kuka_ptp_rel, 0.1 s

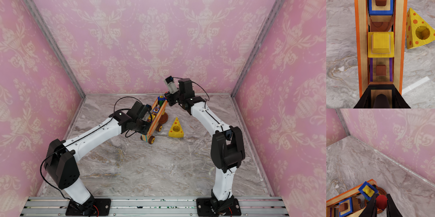R joints 20 110 95 -15 -17 -10, 517 -72 242, 69 55 -47, 63 -78 2, 14. L joints -39 99 84 -45 -6 -9, 352 49 158, 45 -23 -86, -46 -89 -1, 31. Camera -114 -57 872, 64 1 -77, 0 -100 -1

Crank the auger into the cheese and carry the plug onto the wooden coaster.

R: PTP_REL {A1 0.10, A2 0.34, A3 0.28, A4 -0.02, A5 0.08, A6 0.20}
R: GRIP(0.0)
L: PTP_REL {A1 -0.16, A2 0.01, A3 0.01, A4 -0.04, A5 -0.37, A6 -0.43}
L: GRIP(24.7)
